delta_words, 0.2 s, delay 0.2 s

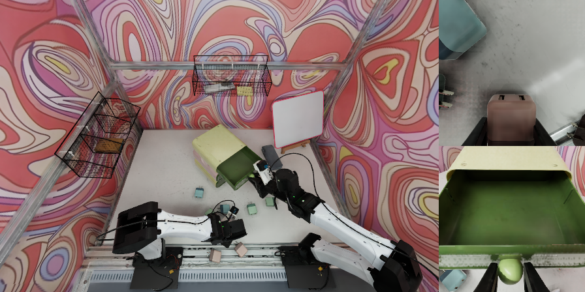R 148 691 397, -57 45 68, 76 0 65, 24. L 21 859 218, 14 95 28, 83 4 -55, 41. Camera 883, 0 77 64, 100 0 0

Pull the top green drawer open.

R right 13 down 2 near 18 tipnear 1 ccw 1 tipright 1 close 12 L right 8 tipaway 1 cw 1 tipright 2 close 13
